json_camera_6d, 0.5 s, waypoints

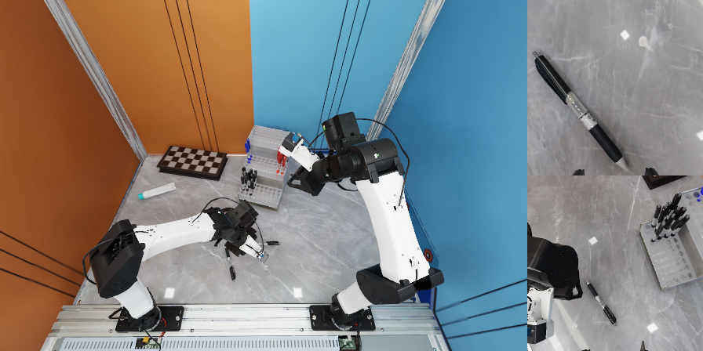R 82 12 619, -57 21 80, 56 -62 56, 27. L -48 253 827, 34 53 78, -61 75 -25, 34. Camera 878, 0 -65 -76
{"right": {"position": [0.082, 0.012, 0.619], "rotation": [-0.606, -0.761, -0.232, 0.560, -0.615, 0.555], "gripper": 0.027}, "left": {"position": [-0.048, 0.253, 0.827], "rotation": [0.718, 0.394, -0.574, -0.610, 0.754, -0.245], "gripper": 0.034}}

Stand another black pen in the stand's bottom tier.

{"right": {"position": [0.082, 0.012, 0.619], "rotation": [-0.606, -0.761, -0.233, 0.559, -0.616, 0.555], "gripper": 0.028}, "left": {"position": [-0.114, 0.308, 0.792], "rotation": [0.302, 0.783, -0.543, -0.952, 0.225, -0.205], "gripper": 0.035}}
